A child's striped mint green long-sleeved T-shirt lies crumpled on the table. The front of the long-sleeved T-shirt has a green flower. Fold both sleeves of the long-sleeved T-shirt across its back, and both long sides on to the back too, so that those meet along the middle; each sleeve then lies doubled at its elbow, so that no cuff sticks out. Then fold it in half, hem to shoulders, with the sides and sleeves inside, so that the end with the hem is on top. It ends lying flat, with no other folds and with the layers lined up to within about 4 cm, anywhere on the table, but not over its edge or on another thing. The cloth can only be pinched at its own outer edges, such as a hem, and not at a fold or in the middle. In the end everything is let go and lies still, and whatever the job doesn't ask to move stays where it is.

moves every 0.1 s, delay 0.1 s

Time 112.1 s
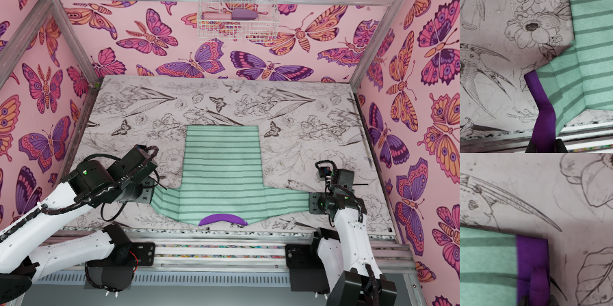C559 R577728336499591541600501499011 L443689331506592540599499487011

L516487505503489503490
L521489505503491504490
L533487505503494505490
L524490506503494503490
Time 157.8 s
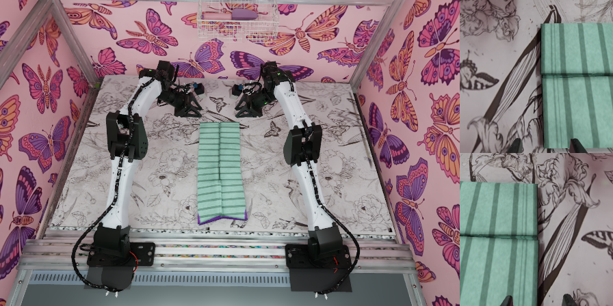C559 R509717423426567500497496600031 L475716423574567501502499400032

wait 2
R496513500499502499500 L507512499
R492524499498503499500 L512522499500499500500
R491532499497504499500 L516526499
R490524500499504500500 L517513504504498500500
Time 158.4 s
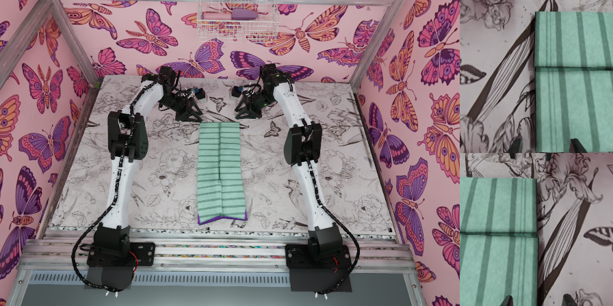C559 R510728419428569494499508600031 L477726419573568497503493400032

R485498514509502502500 L515502510507499499500
R487491514510502501500 L511498512508498499500
R492493508507502500500 L507494512507498499500
R494496504504502500500 L505496508505499499500
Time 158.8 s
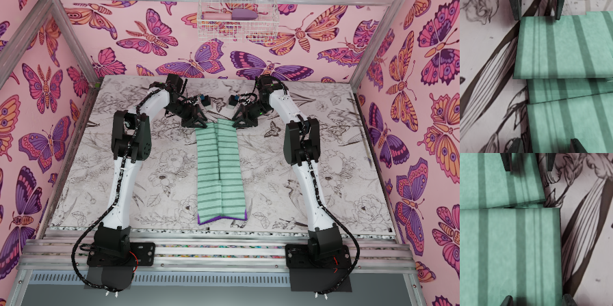C559 R506731422426567499500502600031 L480730420574568499504495400032

R496498503503501499500 L505497507505499500500
R496502502 L505500507505500500500
R496505500 L505503506504500500500
R496505500 L505503506504500500500
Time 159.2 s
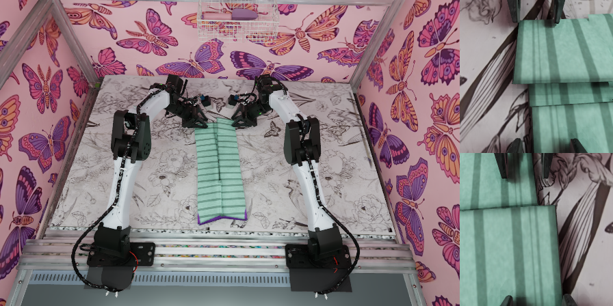C559 R506731423425567500501501600031 L480730420574567500504495400032

R496508499 L505506506504500500500
R496511498 L505509506504500500500
R497512497 L505509506504500501500
R497512496 L504509506504500502500
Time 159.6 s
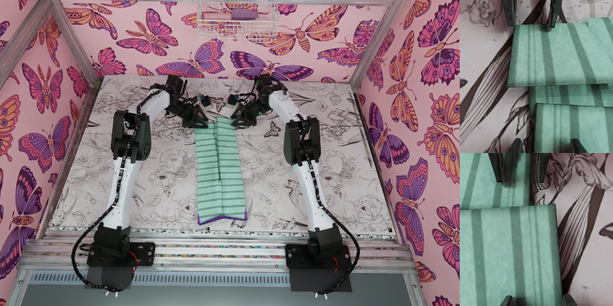C559 R505731424425566502501499600031 L481730420575566500504495400032

R498512495499500497500 L503509506504500502500
R498512494499500496500 L503509506504500502500
R499512494498500496500 L503509506504500502500
R499512494498501495500 L503509505504500502500
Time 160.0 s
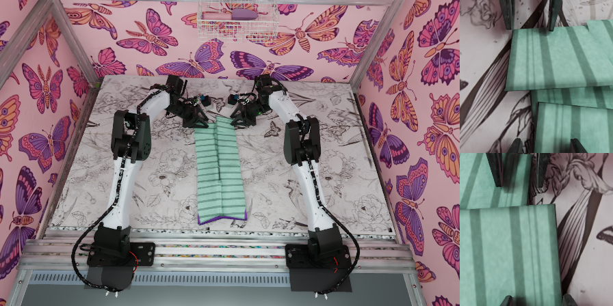C559 R505731424424565502501498600031 L481730421576565500504495400032

R500512495498501495500 L502509505504500503500
R499511495498500496500 L502508504503500503500
R499511496499500496500 L501508504503500503500
R499511496499500496500 L500508504502500503500
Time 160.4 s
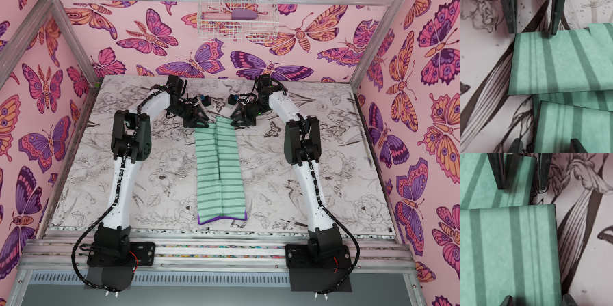C559 R505731424424565502501498600031 L482730421576565501504497400032

R500511496499500496500 L500508503502500503500
R500511496499500496500 L499508502501500503500
R500511496499500496500 L499508502501500503500
R500511496498500496500 L499508502501500503500
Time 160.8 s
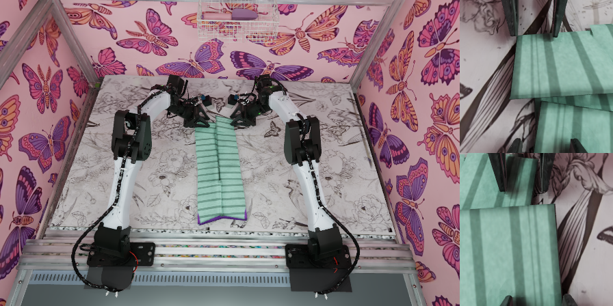C559 R505731424424565502501498600031 L482730421576565502504498400032

R500511496498500496500 L498508501500500503500
R500511496498500496500 L498508501500500503500
R499511496498500496500 L498508501500499503500
R499502496498500496500 L498500501500500503500
R499493496498500496500 L498493501500500503500
R499494496499500496500 L498493501500500503500
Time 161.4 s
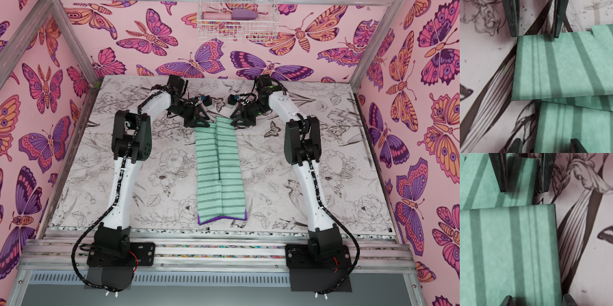C559 R505731424425567502501498600031 L483730422575566502504499400032

R499495497 L498494501
R500495499 L497495500
R500495499 L498495500
R500495499 L498495499
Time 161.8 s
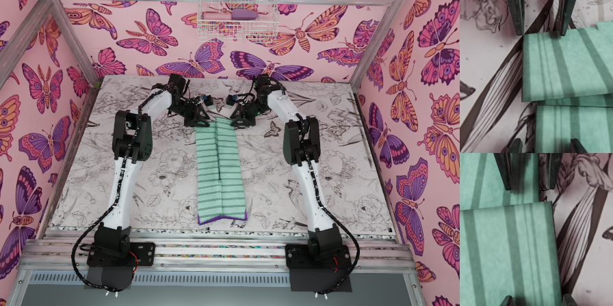C559 R505731423427568502501499600031 L482730422574568503504500400032

R500495499 L498494499
R500495499 L498495499
R500495499 L499495499
R500494500 L500496498
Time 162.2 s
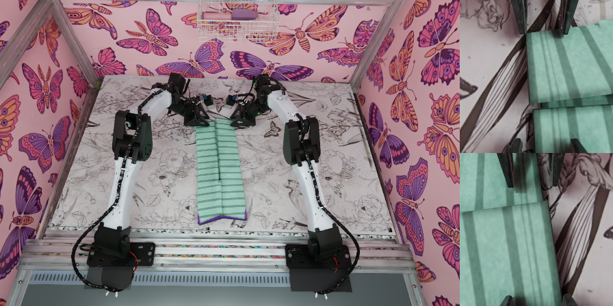C559 R505731423427568501501499600031 L482730422573568503504500400032

R501494501 L501497497
R502494502 L501498497
R502494503 L501498498
R502494503 L502498499
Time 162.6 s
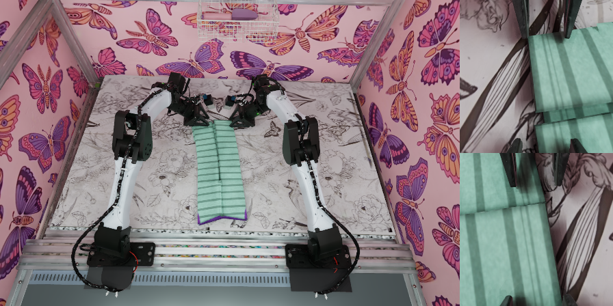C559 R504731422427569501500500600031 L482729422573569503504500400032

R502494503 L502498499
R501494503 L502498500
R500494503 L501499500
R500495502
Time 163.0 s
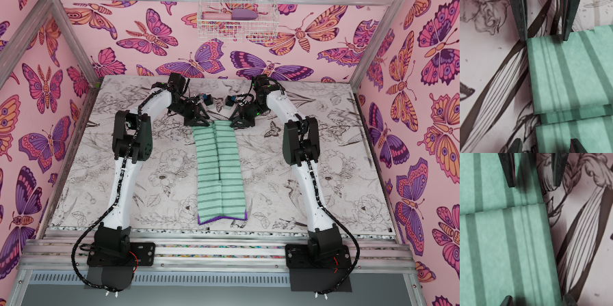C559 R504731422427569500500500600031 L482729422574568502503499400032

R500495502
R499495502
R499495502
R499495502501500501468 L500500501500499500469
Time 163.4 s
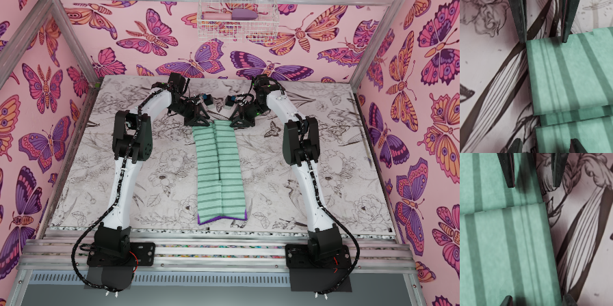C559 R504731422427569500501500600031 L483729422574567501503499400032

R499495502501500501468 L500500500500499500469
R499497501501500501487 L500500500500499500488
R499498501501500501489 L500500500500500500490
R499498501500500501489 L499501500500500500490
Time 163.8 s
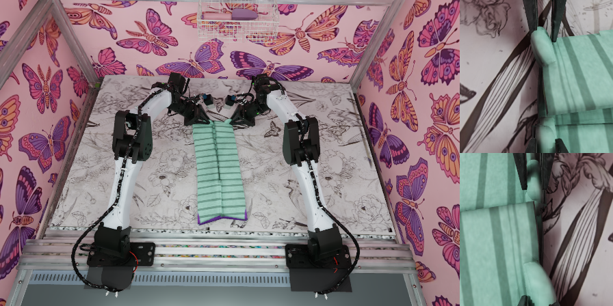C559 R504730422427568501501500600011 L483729422574567502503499400012

R499499500500500501489 L499500499500500500490
hold
hold
hold
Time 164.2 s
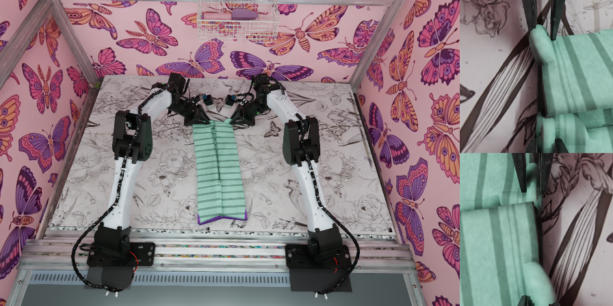C559 R504730422427568501501499600011 L483729422574567502503499400012

hold
R499500500500500501521
R499500499499499501521
R500500499499499500517
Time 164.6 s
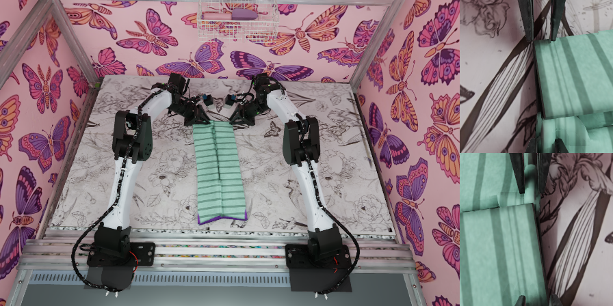C559 R504730423427568501501499600030 L483729422575567502503499400011

hold
R500502499
R500506498
R500507498
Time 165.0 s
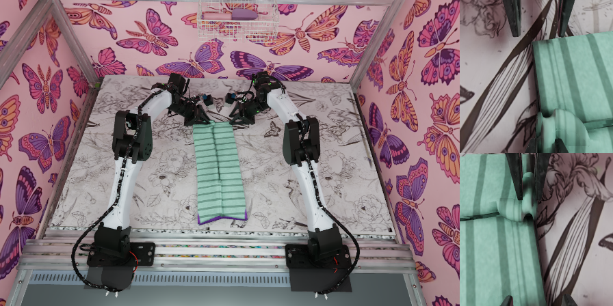C559 R504728423427568501501499600031 L483729422575566502503499400011

R500507499
R496508499502497500500
R493509499505495500500
R492510498506494500500
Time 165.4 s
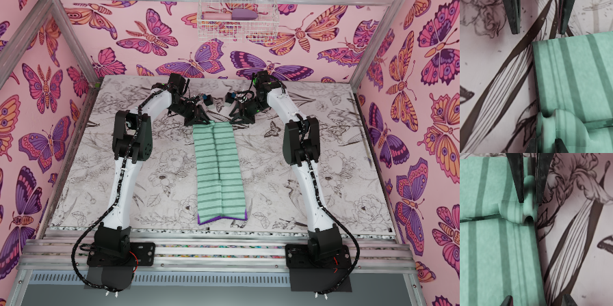C559 R504727423426568502499496600031 L483729422575566502503499400011

R491510499507494500500
R489511497507493500500
R487511496507493500500
R489509497506494500500
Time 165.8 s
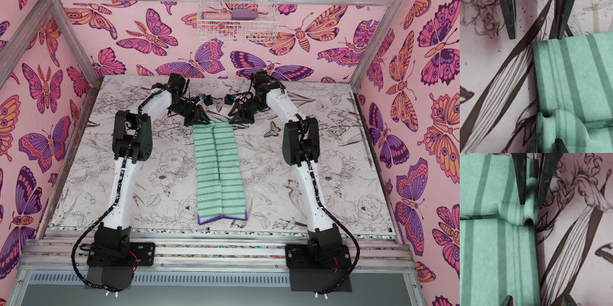C559 R502727424426567502494490599031 L483729422575566502503499400011

R492509497504496500500
R495508498502498500500
R497508498
R497506498
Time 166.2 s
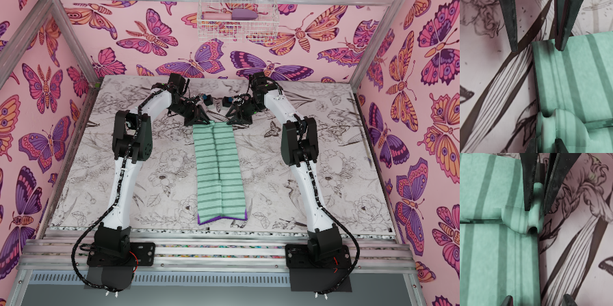C559 R501728423426567502491486599031 L483729422575567502503499400011

R497505498
R498505498
R498503498
R499502499
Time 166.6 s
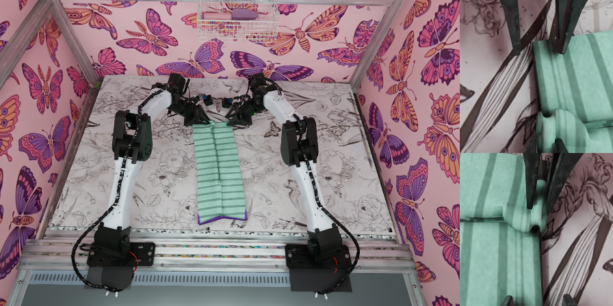C559 R500729423426567502490486598031 L483729422574567502503499400011

hold
hold
R502501500
R502501500
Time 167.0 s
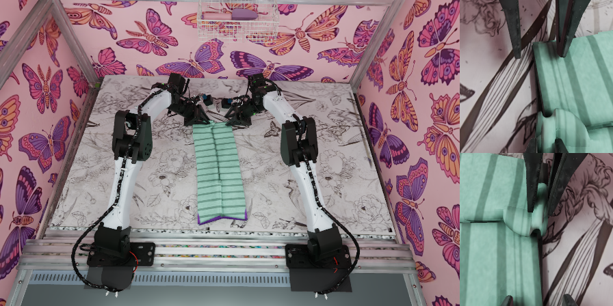C559 R499729423425566502490485598031 L482729422574567502503499400011

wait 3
R501500500500500499468
R501500501500500499468
R501499501501500499487
R500498502501500500489
